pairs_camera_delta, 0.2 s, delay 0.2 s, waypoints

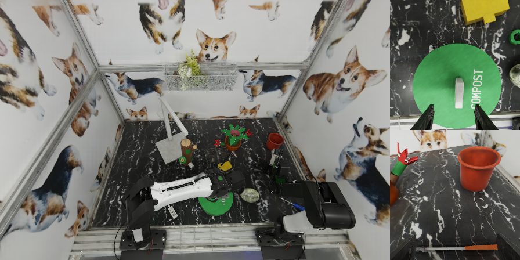R 417 175 941, 17 -35 92, 98 17 -12, 95. L 90 279 761, 4 39 92, 100 -4 -3, 50. Camera 893, -1 -66 -75

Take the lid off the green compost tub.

R: position x=+0 y=+0 z=+0 | L: position x=+4 y=+4 z=-7 rotation rx=-2.4 ry=+0.2 rz=+2.4
